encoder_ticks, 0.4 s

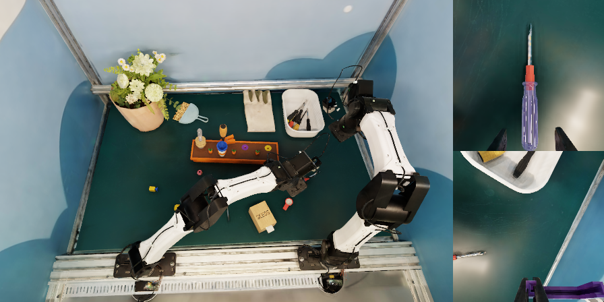R joints -8 100 93 -63 6 -38, 394 -384 201, 33 -17 -93, 42 -86 30, 7. L joints -63 140 118 -33 -1 -1, 267 -239 62, 26 -49 -83, -89 -46 0, 41. Camera -88 44 935, 49 -2 -87, -3 -100 1
1953,3182,3111,1334,2116,1619,7,1328,3644,3388,1667,2040,2032,41

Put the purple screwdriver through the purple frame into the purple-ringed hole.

1953,3182,3111,1334,2116,1619,0,1332,3707,3431,1691,2044,2039,42
